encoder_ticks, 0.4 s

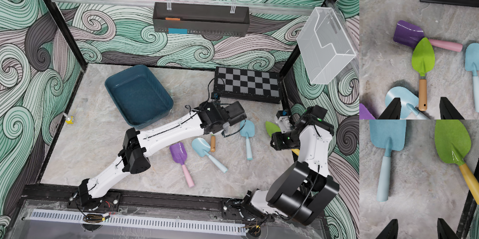R joints -29 81 62 -60 -9 -40, 242 -420 133, 24 4 -97, 16 -99 0, 47. L joints -64 141 146 -74 -25 -58, 299 -154 171, 53 -11 -84, -6 -99 9, 46. Camera -110 -36 893, 50 2 -87, 6 -100 1
1714,2974,2748,1360,1951,1597,47,1320,3649,3707,1203,1760,1390,46

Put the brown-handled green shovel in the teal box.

1714,2974,2748,1360,1951,1597,46,1302,3716,3708,1228,1745,1388,46
